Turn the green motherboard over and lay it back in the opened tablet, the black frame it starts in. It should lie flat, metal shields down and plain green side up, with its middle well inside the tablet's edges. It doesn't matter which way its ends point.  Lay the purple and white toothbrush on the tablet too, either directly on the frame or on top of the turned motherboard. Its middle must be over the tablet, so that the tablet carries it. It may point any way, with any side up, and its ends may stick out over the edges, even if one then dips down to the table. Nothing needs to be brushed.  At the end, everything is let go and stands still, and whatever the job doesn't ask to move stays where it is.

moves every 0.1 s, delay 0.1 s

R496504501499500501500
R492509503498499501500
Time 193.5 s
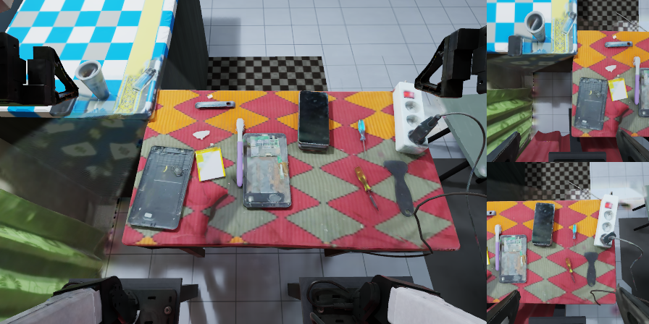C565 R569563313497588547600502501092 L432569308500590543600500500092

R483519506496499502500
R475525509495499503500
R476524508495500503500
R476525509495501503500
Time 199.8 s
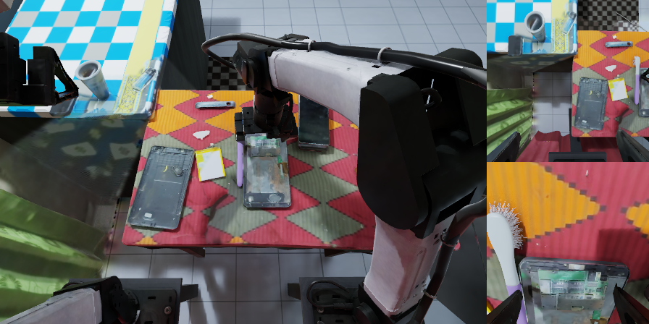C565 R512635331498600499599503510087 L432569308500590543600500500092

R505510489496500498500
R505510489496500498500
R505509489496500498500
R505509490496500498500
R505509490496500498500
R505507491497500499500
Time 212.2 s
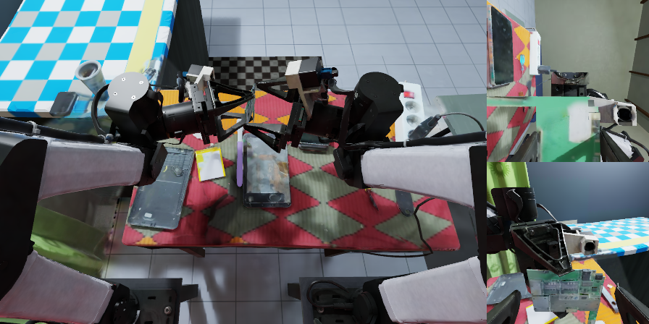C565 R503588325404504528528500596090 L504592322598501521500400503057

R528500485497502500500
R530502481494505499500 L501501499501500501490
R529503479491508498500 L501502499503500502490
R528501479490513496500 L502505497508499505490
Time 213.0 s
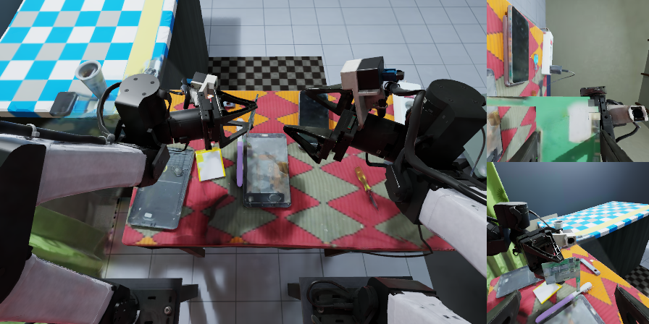C565 R522583318414515549551512585090 L506598321597510522510401501057

R532498493491521490500 L502505491531501516490
R533491496493520488500 L501508491530502517490
R534487497493520487500 L501507492531503518490
R534487497493519486500 L502505493531504518490
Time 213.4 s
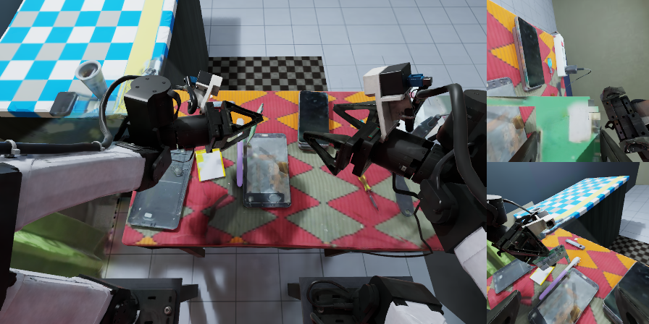C565 R532584313429532563570521569090 L507603318595522524527405481057

R534488497491518486500 L502504494531506518490
R535489496490517485500 L502502496530507518490
R535490495489516485500 L502499498530508517490
R535490495488514484500 L503496499531510517490
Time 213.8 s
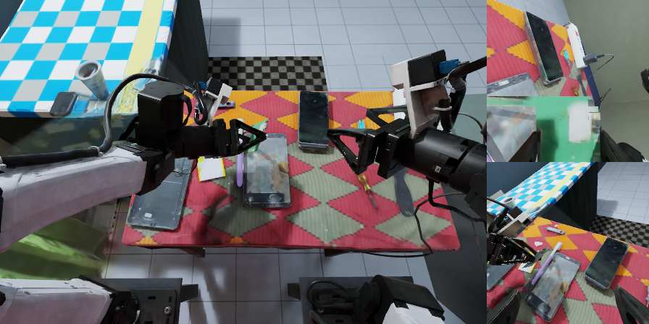C565 R542581310447550568584520551090 L508611314590537523543418463057

R535491495487513484500 L503496500530511517490
R536492495485512484500 L504497500529512517490
R536495493483512484500 L503497500528513516490
R537494493483511484500 L503497500527515516490
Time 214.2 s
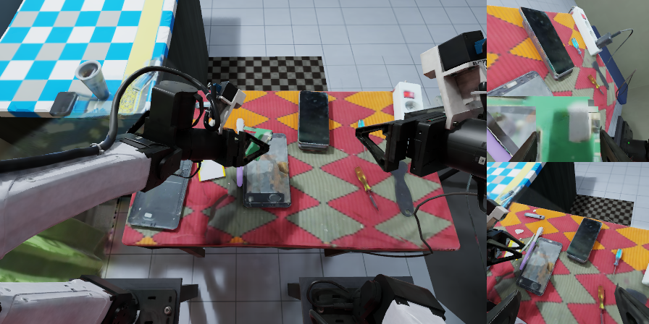C565 R552577306465568564592514536090 L509615312584549521552436444057

R537494492482510484500 L503497500526516516490
R534495493483508486500 L504497500526517515490
R532496494484507487500 L504499500524517515490
R524499496487505490500 L503501500522518515490
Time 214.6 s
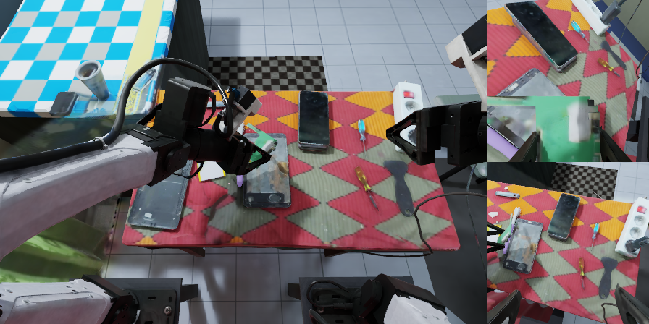C565 R562575304482584551597507524090 L510618309578560519552456426057

R518499497491503492500 L503503500521519515490
R511501498495502496500 L504505500520520515490
R506502499497501498500 L504508499519520515490
R503503499 L503508500518521514490
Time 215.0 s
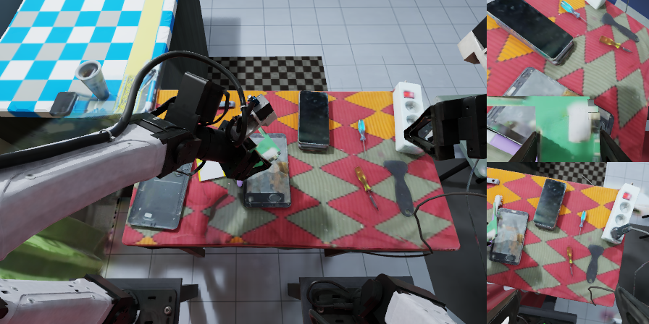C565 R568574303490589545598501520090 L510621307570570515543477413057

R501502500 L503507500517521514490
R501502500 L502503501513516509490
R500502500 L503502501512516508490
R500502500 L502503500510516508490
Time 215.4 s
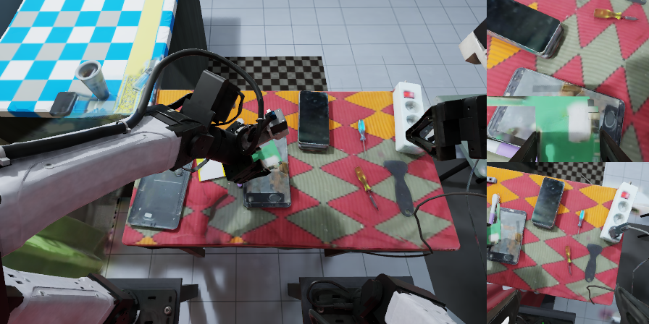C565 R568575302491589544598500520090 L510625306562578512529492404057

L503504499509516507490
L503504499509516507490
L503504499509516508490
L504502500509514506490
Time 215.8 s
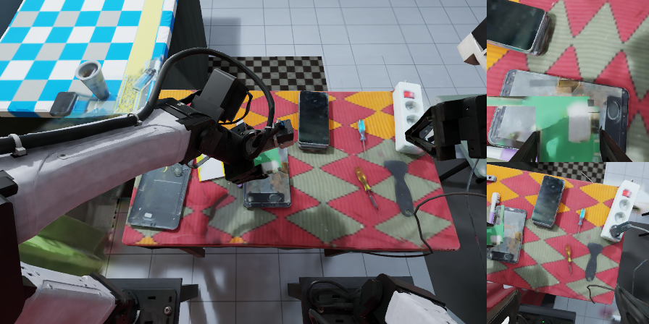C565 R568575303491590543598501520090 L510627305555583509515500401057

L503501501507512504490
L502500501505508502490
L502499501503505501490
L502498500502504500490
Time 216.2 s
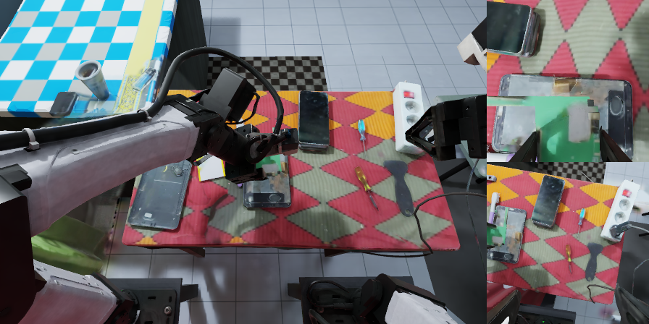C565 R568575302491590543598501520090 L510628305552585508506506400057

L502498500502503499490
L502498500
L502498500
L502498500
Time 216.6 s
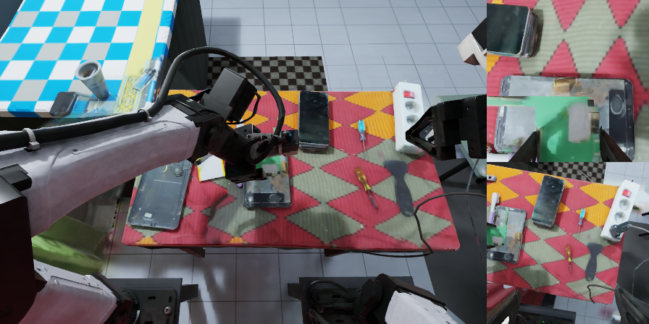C565 R568575302491590543598501520090 L510628305551585508504507400057

L502498500
L502498499
L502498500
L502498500
L501499499
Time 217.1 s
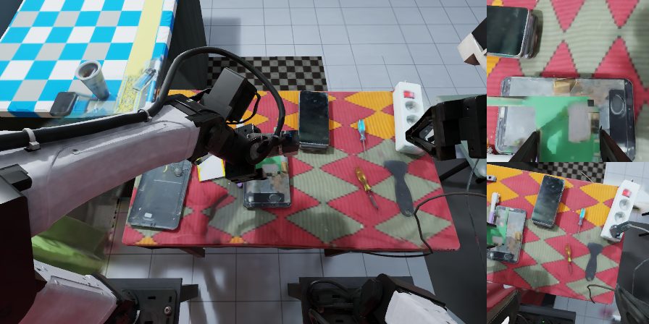C565 R568575302491590543598501520090 L510628305552585508503508400057

hold
hold
hold
hold
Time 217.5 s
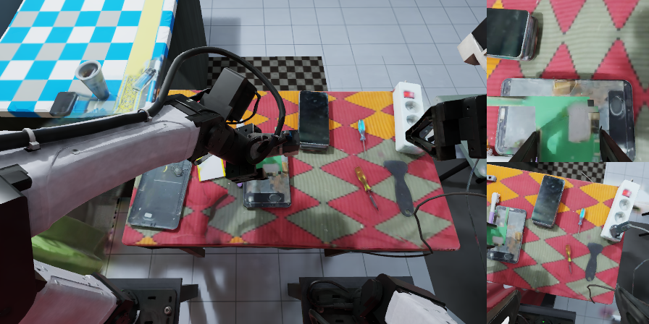C565 R568575302491590543598501520090 L511628305552585508502508400057

L500501499499500501490
L501503499
L503507499497501502490
L504511499496501503490
L504515498495501504490
L503515497495501504490
L501511498496501503490
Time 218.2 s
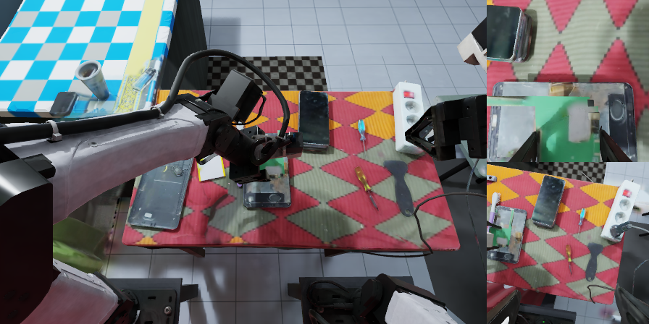C565 R568575303490590543598501520090 L512631305551586505501505400057

L500510499497500503490
L499510499497500502490
L499510499497500502490
L499510499497500502490
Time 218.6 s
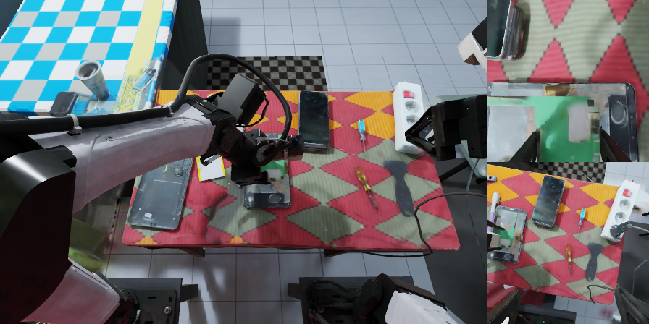C565 R568575303490590543598501520090 L513633304549587502500502400057

L499509499497500502490
L499508499498500502490
L499506499
L499505499
